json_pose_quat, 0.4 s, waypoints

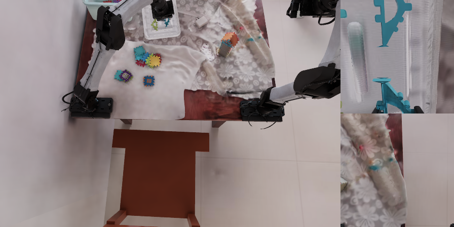R 280 -447 302, 46 -1 -89, 1 -100 2, 95. L 454 56 54, 24 -20 -95, 11 -97 23, 31. Camera -272 11 917, 26 2 -97, 3 -100 -1
{"right": {"position": [0.280, -0.447, 0.302], "rotation": [0.007, 0.971, 0.006, 0.239], "gripper": 0.095}, "left": {"position": [0.454, 0.056, 0.054], "rotation": [0.108, 0.985, 0.070, 0.112], "gripper": 0.031}}

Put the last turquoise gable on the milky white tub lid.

{"left": {"position": [0.466, 0.052, 0.052], "rotation": [0.130, 0.980, 0.069, 0.137], "gripper": 0.043}}
